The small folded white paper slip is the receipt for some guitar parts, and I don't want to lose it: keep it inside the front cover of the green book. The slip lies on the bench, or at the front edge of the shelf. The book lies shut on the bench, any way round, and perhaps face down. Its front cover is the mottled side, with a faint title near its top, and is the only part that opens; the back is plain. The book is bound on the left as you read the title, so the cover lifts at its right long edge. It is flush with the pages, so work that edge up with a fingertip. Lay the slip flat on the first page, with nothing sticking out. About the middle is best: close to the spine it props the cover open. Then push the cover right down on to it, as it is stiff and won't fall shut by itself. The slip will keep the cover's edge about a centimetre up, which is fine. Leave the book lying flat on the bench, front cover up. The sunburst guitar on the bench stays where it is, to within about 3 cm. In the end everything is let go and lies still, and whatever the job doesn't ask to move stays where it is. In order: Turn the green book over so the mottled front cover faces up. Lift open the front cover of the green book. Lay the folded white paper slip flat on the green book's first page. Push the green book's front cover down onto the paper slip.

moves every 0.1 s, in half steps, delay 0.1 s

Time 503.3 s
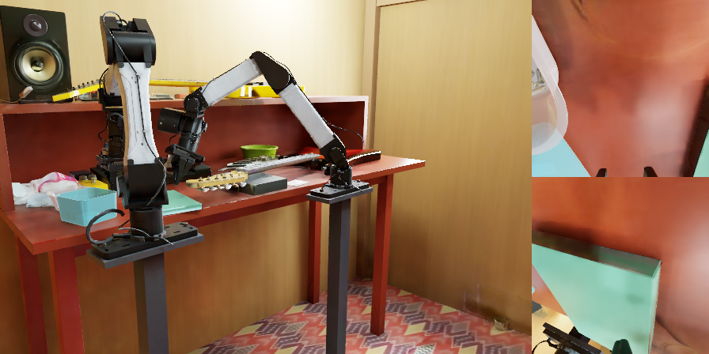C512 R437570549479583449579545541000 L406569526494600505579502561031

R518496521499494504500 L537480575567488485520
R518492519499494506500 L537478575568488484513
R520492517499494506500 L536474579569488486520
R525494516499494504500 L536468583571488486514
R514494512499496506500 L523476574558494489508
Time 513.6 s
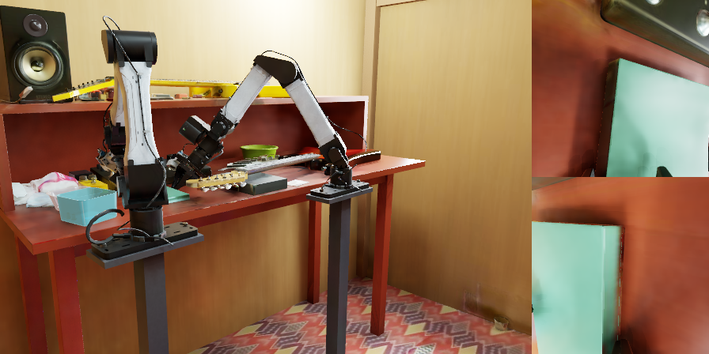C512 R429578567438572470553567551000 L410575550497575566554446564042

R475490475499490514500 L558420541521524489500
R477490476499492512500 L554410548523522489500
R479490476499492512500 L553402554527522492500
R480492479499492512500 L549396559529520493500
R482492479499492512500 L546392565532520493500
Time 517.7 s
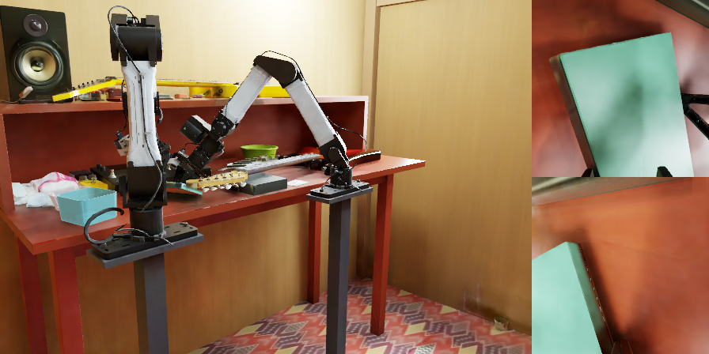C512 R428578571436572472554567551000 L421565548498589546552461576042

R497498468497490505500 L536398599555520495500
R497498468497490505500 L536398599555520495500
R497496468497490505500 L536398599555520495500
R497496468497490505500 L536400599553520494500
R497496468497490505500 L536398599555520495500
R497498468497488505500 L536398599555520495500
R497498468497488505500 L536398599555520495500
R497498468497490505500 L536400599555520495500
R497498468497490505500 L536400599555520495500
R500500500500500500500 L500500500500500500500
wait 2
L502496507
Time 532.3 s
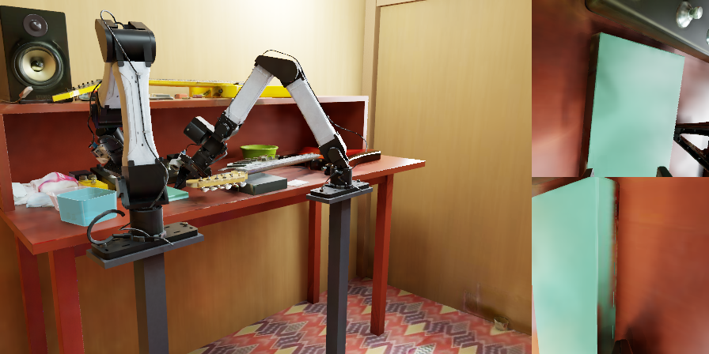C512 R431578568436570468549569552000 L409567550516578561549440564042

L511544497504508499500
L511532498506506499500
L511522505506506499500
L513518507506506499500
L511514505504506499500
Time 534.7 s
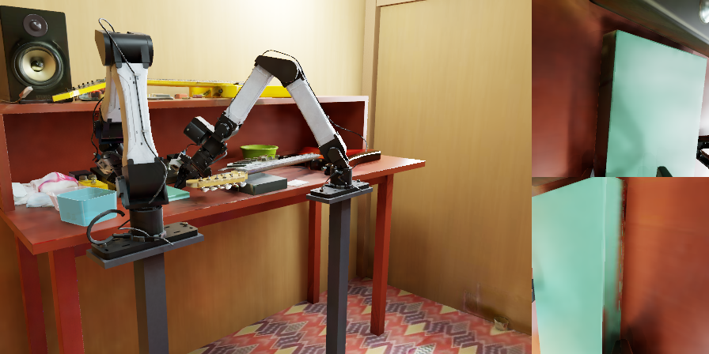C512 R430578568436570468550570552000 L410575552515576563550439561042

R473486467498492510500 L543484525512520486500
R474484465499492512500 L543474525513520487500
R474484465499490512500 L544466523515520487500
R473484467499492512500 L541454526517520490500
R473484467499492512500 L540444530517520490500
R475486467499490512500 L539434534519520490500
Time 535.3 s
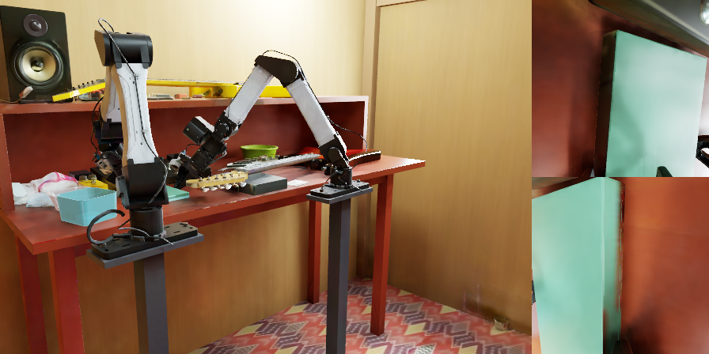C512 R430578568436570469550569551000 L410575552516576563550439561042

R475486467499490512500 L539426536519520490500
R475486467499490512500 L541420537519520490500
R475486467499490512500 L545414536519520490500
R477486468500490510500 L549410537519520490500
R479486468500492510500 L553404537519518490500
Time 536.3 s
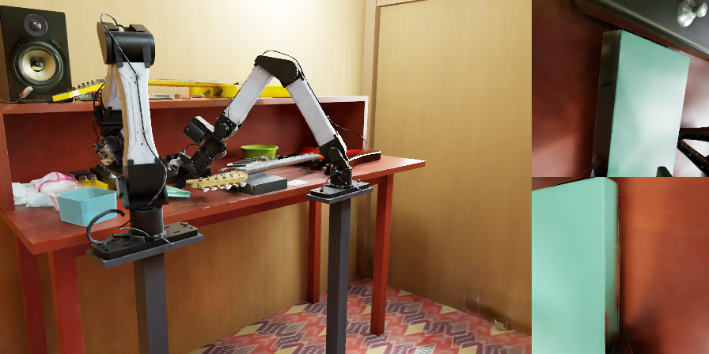C512 R430578569436570469550569551000 L411567553515580558550443566042

R484492473500492508500 L553422536519516488500
R483492475500492508500 L556428534517516488500
R483492475500492508500 L556430534517516488500
R485494476501494506500 L556430534517516488500
R487496478501494506500 L558432533517516488500
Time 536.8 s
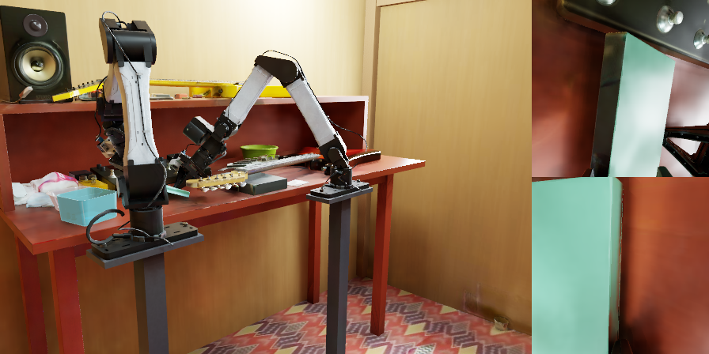C512 R430578569436570469550569551000 L411563555514580558550443566042

R487494478501494506500 L556438530515516487500
R487494476501494506500 L556448524513516487500
R487494476501494506500 L555456520512516486500
R487494476501492506500 L553460519512516486500
R487494476501492506500 L553460519512516486500
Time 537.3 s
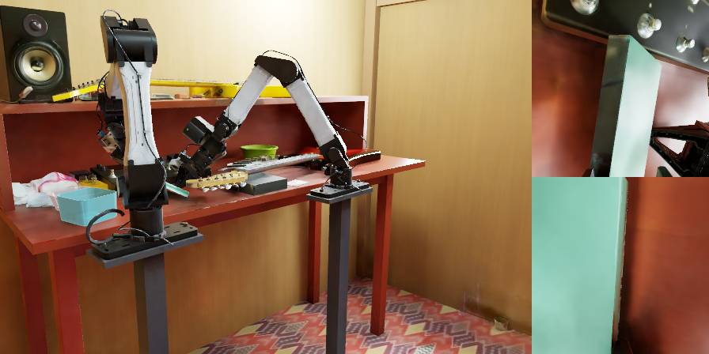C512 R430578569436570469550569551000 L412560556514579559550443565042

R487494476501492506500 L553460519512516486500
R487494476501494506500 L553460519512516486500
R487494476501494506500 L551462519512516486500
R485494478501492506500 L553450519518518486500
R484492480501492506500 L554440521525518483500
R484494480501494506500 L560432525527518484500
R486494482501494506500 L561426527527518484500
R486494482501494506500 L561434529524518485500
R488494483501494506500 L559442527520516486500
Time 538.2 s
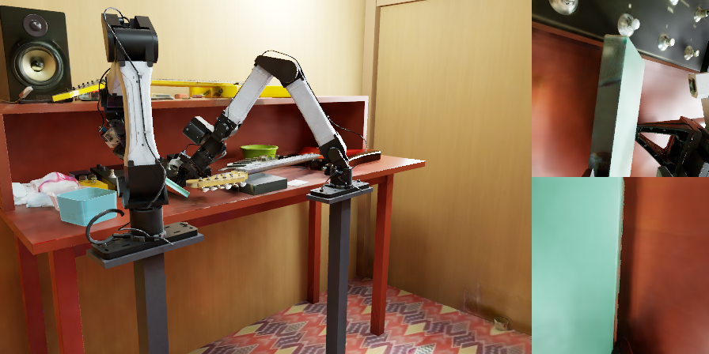C512 R430578569436570469551569551000 L414555558516576563550439562042

R488496483501494506500 L557450526518514486500
R489496485501494504500 L559450529518514486500
R489496485501494504500 L560454531517512488500
R491496486501494504500 L562462532515512489500
R491498487501494504500 L561468529513510489500
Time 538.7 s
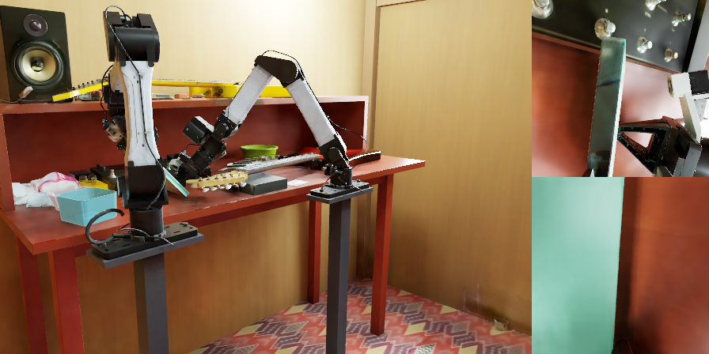C512 R430578569436570469551569551000 L416551561515572568549435558042

R491498487501494504500 L560476523509510490500
R493498488501496504500 L556494516501508488500
R493498488501496502500 L541504508496504491500
R495498488 L533516502490502491500
R495498488 L525524498485502492500
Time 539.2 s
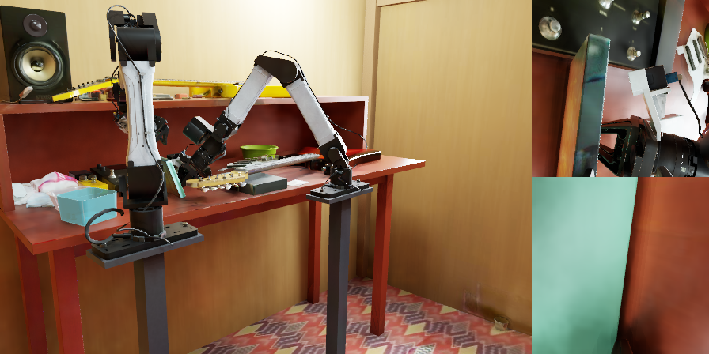C512 R430578569436570469551569551000 L424546566519566572550430551042

R495498488 L518530494483500494500
R497498489 L513536491481498493500
R497500489 L509540488479496495500
R497500489 L506542485478496497500
R497498489 L500542482478496497500
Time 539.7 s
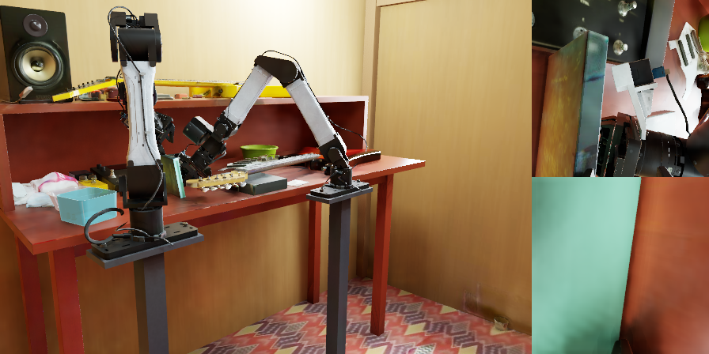C512 R430578569436570469551569551000 L428545569522566572549429550041

R497498489 L495542476480496497500
R497500489 L494542474480494499500
R497500489 L492542473480494499500
R497500489 L492542473480494499500
R497498489 L492542473480496499500
R497498489 L492542473480496499500
R497498489 L492542473480496499500
R497498489 L492542473480494499500
R497498489 L492542473480494499500
R501498496502498499500 L500546473476494498500
R504498501503500497500 L507550471471492499500
R507498504 L509548473471492499500
R511498507 L504546476475492500500
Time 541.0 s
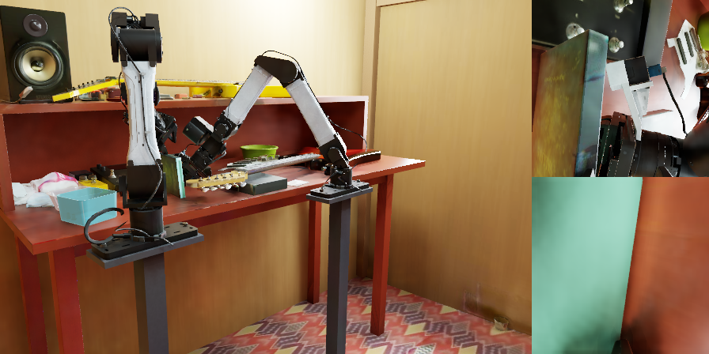C512 R430578569436570469551569551000 L430545571522566572549429551041

R514496510 L501544480477494501492
R518496512 L500542484481494502492
R520496511 L503540488483494502490
R523496514 L504536491485492503494
R527496517 L504536491485492503491
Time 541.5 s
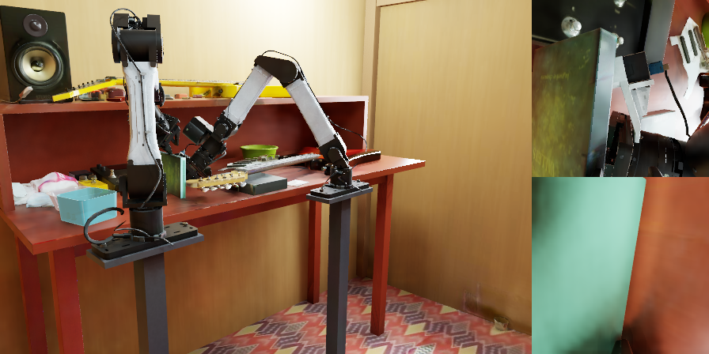C512 R430578569436570468550569552000 L432547572521567571549430552028

R531496518 L502532492485492503494
R533496518 L501530494487494501491
R534494521501502494500 L503528497489494502494
R533494518501502494500 L502524499491494502493
R531494516501502494500 L502518500493494502500
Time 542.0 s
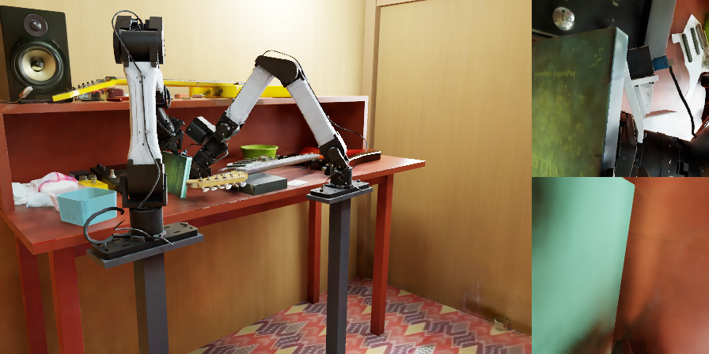C512 R431578571435569468549570552000 L435549574521568570548430553014

R530494513501502494500 L500512502495494503500
R528494511503502495500 L497504503497494503500
R528494511503502495500 L500492500498496501500
R528494511501502494500 L505482495500498502500
R528492513501502494500 L503464497
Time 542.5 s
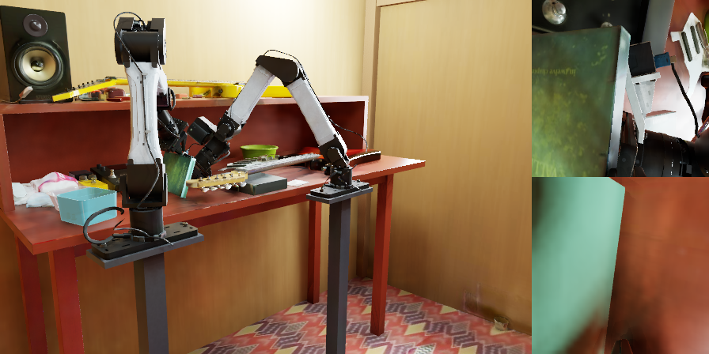C512 R432578571435569468549570553000 L437550575521568570548430553012

R528492513501502494500 L500446498
R537492519504500483500 L485430486
R543494525509500473500 L475416475
R547494528510500465500 L457420455508498502500
R547494528512500466500 L444424441512500503500
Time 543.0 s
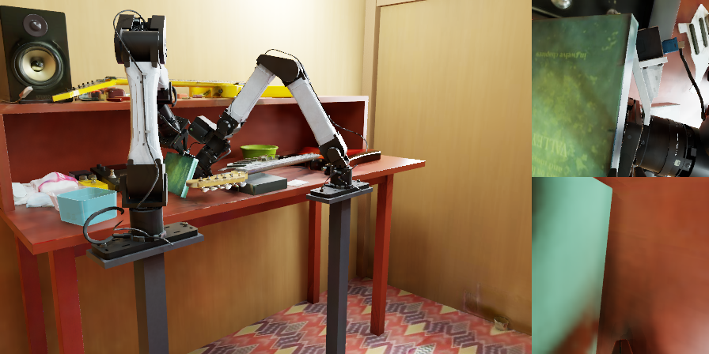C512 R434578573441574469553565554000 L437546571521572567547433557012

R545494525512500468500 L441440438512500503500
R543492525511500470500 L450464428509504504500
R543492525511498470500 L458474428507508504500
R541492524509498471500 L454474425509508504500
R531492518507498479500 L467466449512508503500
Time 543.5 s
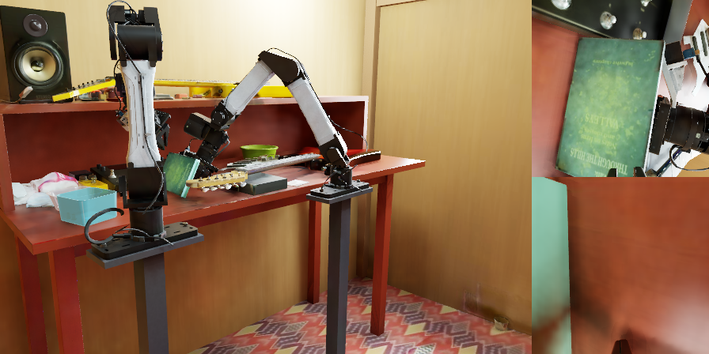C512 R440578578455586474563551558000 L424544557519572567545433559012

R531492518507498479500 L488462472512508503500
R533492518508498477500 L504464493512510503500
R537492519506496477500 L507466498511510505500
R540492520505498479500 L504466499511508505500
R545492519505498481500 L502466499511506505500
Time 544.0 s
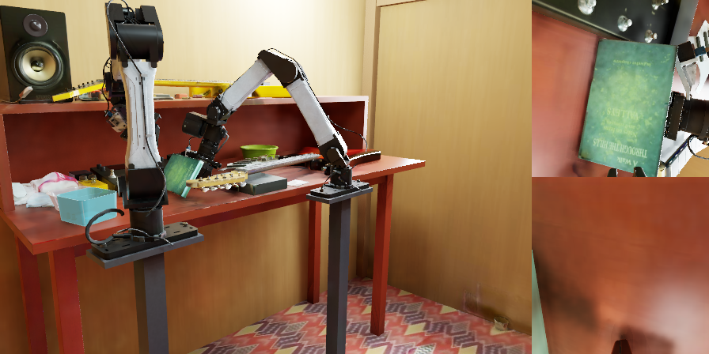C512 R444578580466591477568541561000 L422543554520571567546433558012

R545492519505498481500 L502466500511504505500
R547492518505498481500 L502466500512504503500
R549492518505498481500 L502466500512504503500
R550486516505498481500 L502466500512504503500
R548478516506498483500 L500466500511504505500
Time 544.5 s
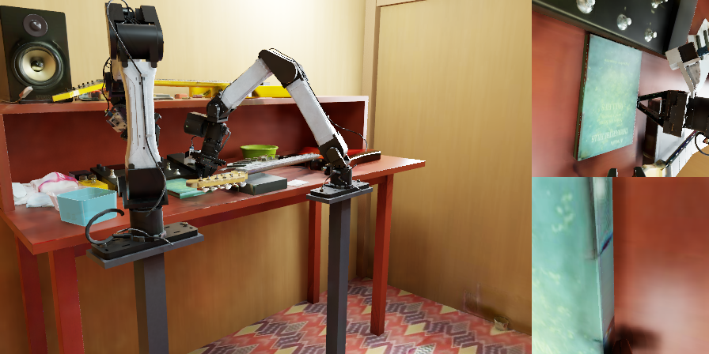C512 R449578583474594480570533563000 L422543554520571567546432558012

R545460509504498484500 L500466500511504505500
R540446504503500488500 L500468500509504504500
R533434500501500494500 L500474500510502502500
R520434501 L500474500508502502500
R508428500502500507500 L500474500510502502500
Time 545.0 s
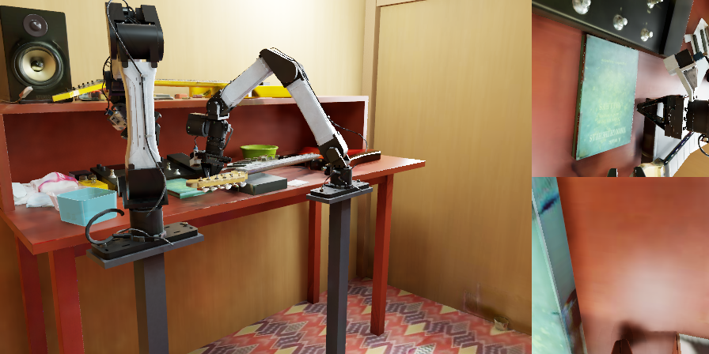C512 R455577584484597480573525564000 L422542553520570568547432556012

R501426502502500509500 L500474502509502504500
R501428502502500509500 L500474502509502504500
R502428500502500509500 L498474501509502504500
R502432499502500509500 L498474501509502504500
R502432499502500509500 L498474501509502504500
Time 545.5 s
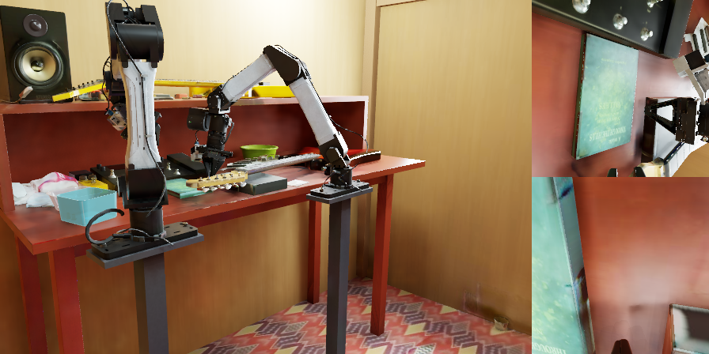C512 R456573584484597481573525564000 L422542553520570568547432556012

R502432499502500509500 L498474501507502504500
R500436500502500509500 L498474501509502504500
R500442502502500509500 L498476501508502502500
R500448502502500509500 L500480502506502501500
R500450502500500510500 L500482502506502501500
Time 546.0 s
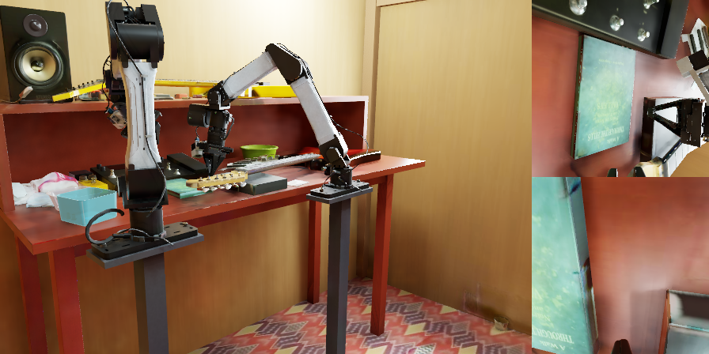C512 R456571584484597481573525564000 L422541553520570569547431555012

R500450502502500511500 L500482502506502501500
R498450500502500511500 L500484502506502501500
R498450500502500511500 L500484502505502503500
R498452500502500511500 L500484502505502503500
R500452500500500508500 L500484502505500503500
R500452500500500508500 L498484501505500503500
R500452500500500508500 L497484503505500503500
R498452500502500511500 L495484503
R496452501502500511500 L495484503
R496456501502500511500 L495484503
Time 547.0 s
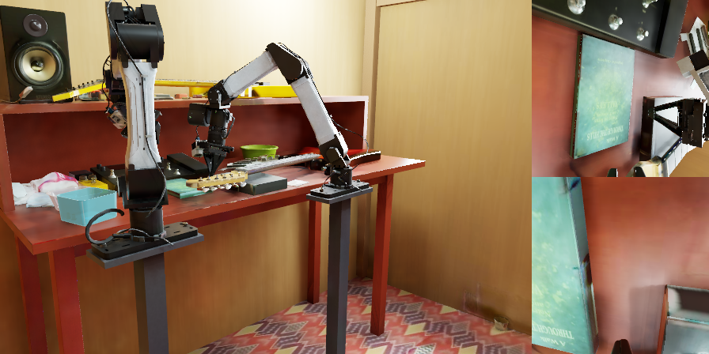C512 R457569584484597481573525564000 L423541553521570569547431555012

R498466501500500508500 L495484503
R498470500501500506500 L496484501
R500470500501500506500 L495484503
R500470500501500506500 L497486503
R498470501501500506500 L497490503
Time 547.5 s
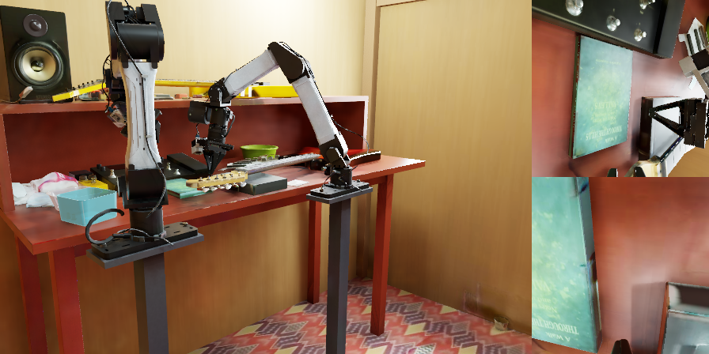C512 R456568584483597481573525564000 L423540553520569569548431554012

R498470500501500506500 L497492503
R498470501501500506500 L495492503
R498470501501500506500 L497492503
R498470501501500506500 L497492503
R498470501501500506500 L497492503
R498472501501500506500 L495492503
R498474501501500506500 L497492503
R498480500 L497492503
R500486500 L497492503
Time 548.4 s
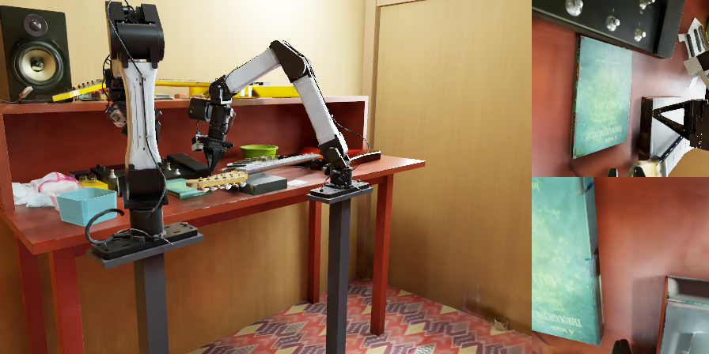C512 R456566584482597482572526564000 L423540553520569569548431554012

R500490500 L497492503
R500490500 L499492504
R519468505505498503514 L500500510503498503509
R537444509509496504514 L500510516502496507509
R555428511513494505511 L501520523500494508505
R575438514514494503514 L503540530498494508512
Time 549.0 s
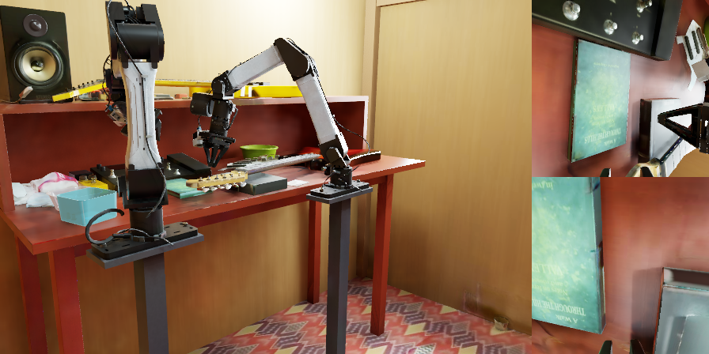C512 R459558584478596484571527566013 L423540555519568571550431553021

R591462514515494497514 L502558535496492507512
R600480514514494495508 L499572539494490507507
R576494510510494494500 L497558530495490505500
R573494512511494497514 L495552530499490506512
R577496515513492497514 L494554532498488508512
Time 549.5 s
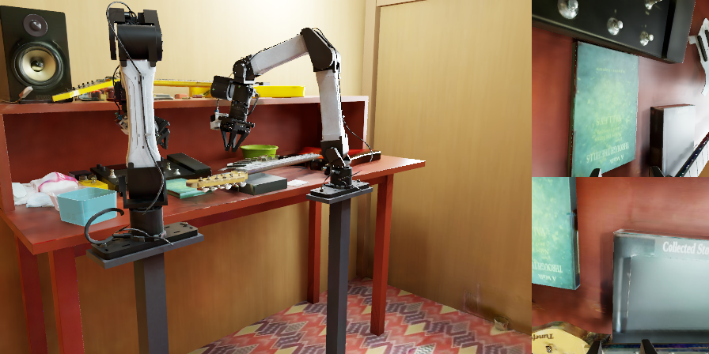C512 R473550587477597492568522570032 L425548560515570570552434554038

R593498516513492497508 L498568534498488508506
R573494514513494499500 L498562526497490505500
R573500514513494499514 L494552517497490505512
R577508513513492497514 L490540514498490508512
R591512514513492497508 L493540513498490508506
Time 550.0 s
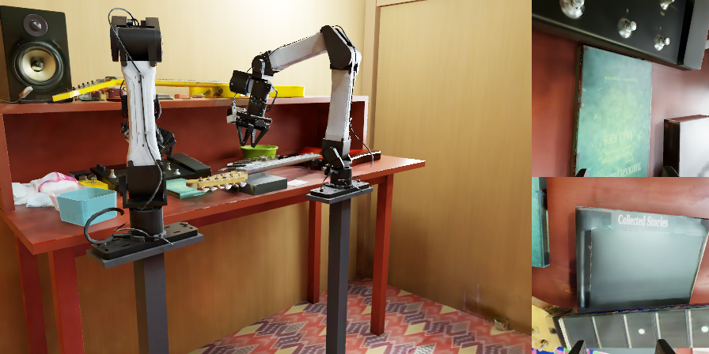C512 R489548590476597499566517573053 L425556564510571570554437556055

R573508514511494498500 L496542507497490505500
R571512511511492498515 L495536503495492503500
R575520512511490497515 L493526502498492501500
R589528513513490497508 L493520502498494501500
R569522511511490498500 L496522501496494501500
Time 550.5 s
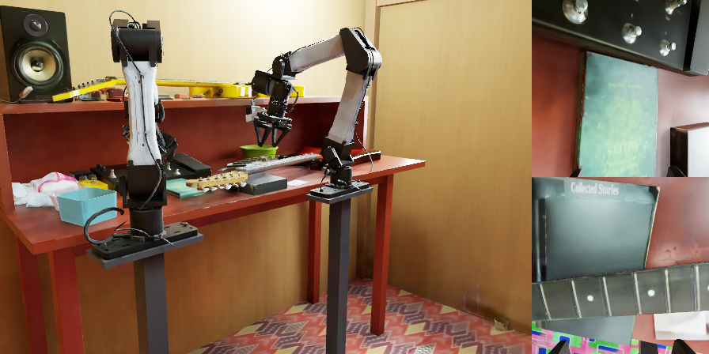C512 R505548593475597506565512575067 L425558565507571570554438557055

R564530509511488498514 L496524499496494499500
R564542509511488498514 L498524500496494499500
R569550511513488499508 L499524498496496499500
R551538510512488501500 L499524498494496499500
R526538510512486503514 L499524498494496499500
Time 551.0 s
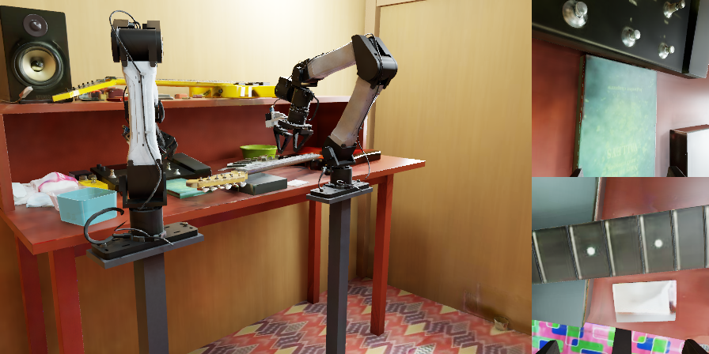C512 R520554595476596513564506576080 L425558565506570571554438557055

R512544509510488502514 L499524498494496499500
R509548506507490504508 L499524498494496499500
R504540507509492506500 L499524498494496499500
R500530508509494506500 L499524498494496499500
R496526507507494506500 L499524498494496499500
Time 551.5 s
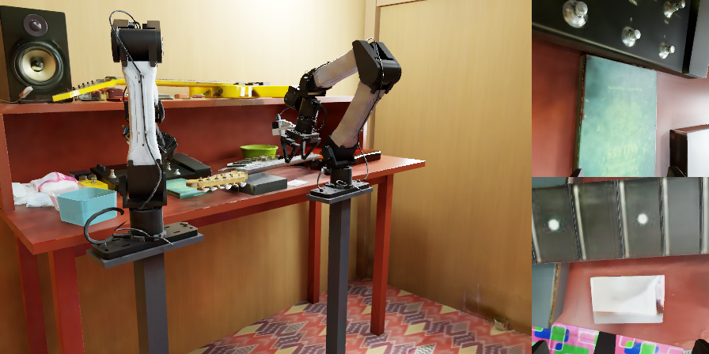C512 R524561596476596516560501580093 L425559565506571571554438557055

R496524507505496505500 L499520498494496499500
R499526506505496505500 L499512498
R499526504505498505500 L500506500
R499524504505496505500
R495518503503498505500
